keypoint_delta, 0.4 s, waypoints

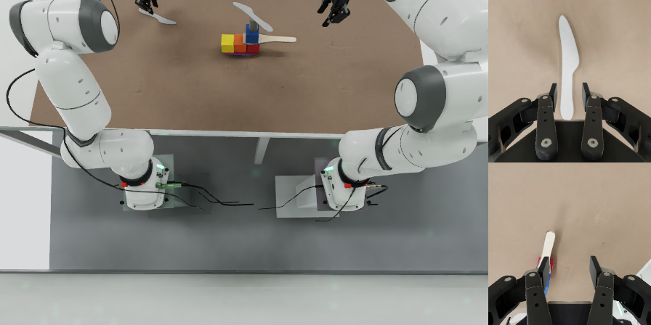R 278 799 691, -30 95 -7, 23 0 -97, 52. L -370 971 880, -3 100 -1, -43 -3 -90, 36. Camera 1028, 1 97 22, 100 -1 0

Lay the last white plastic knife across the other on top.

R501500500500500493499499502 L495500502507502508504499499
